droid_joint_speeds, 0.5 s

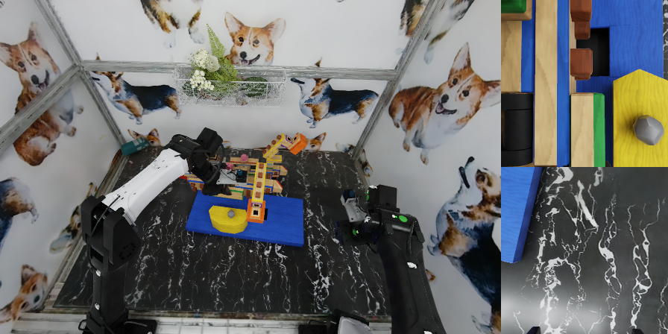R joints -16 66 60 -63 -9 -20, 249 -347 166, 37 4 -93, 13 -99 1, 53. L joints -28 120 118 -69 22 66, 383 18 180, 8 -48 -87, -98 11 -15, 16. Camera -49 -51 803, 65 0 -76, 2 -100 2

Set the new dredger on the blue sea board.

[0.00, 0.00, 0.00, 0.00, 0.00, 0.00, 0.42, 0.03, 0.19, -0.13, 0.10, 0.09, 0.01, 1.00]
